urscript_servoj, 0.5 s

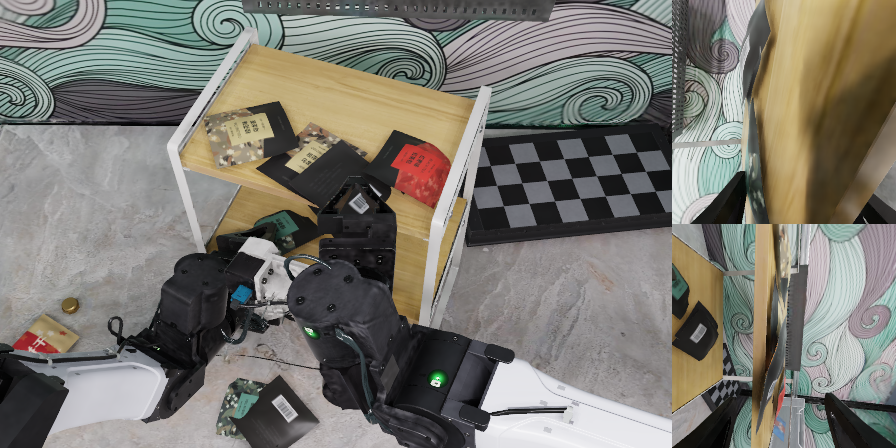R joints 63 85 74 -8 63 -73, 303 -20 353, 99 0 -14, 14 1 99, 72. L joints -31 96 39 38 -3 75, 401 79 139, 85 -42 -32, -39 -9 -92, 71. Camera -126 0 924, 59 0 -81, 0 -100 0
servoj([1.1082, 1.4844, 1.2910, -0.1374, 1.0994, -1.2805]) # right
rq_move(52) # right
servoj([-0.5352, 1.6802, 0.6850, 0.6709, -0.0521, 1.3060]) # left
rq_move(53) # left

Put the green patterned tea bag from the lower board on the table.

servoj([-0.5918, 1.5812, 0.4850, 0.7470, -0.1126, 1.2832]) # left
rq_move(54) # left
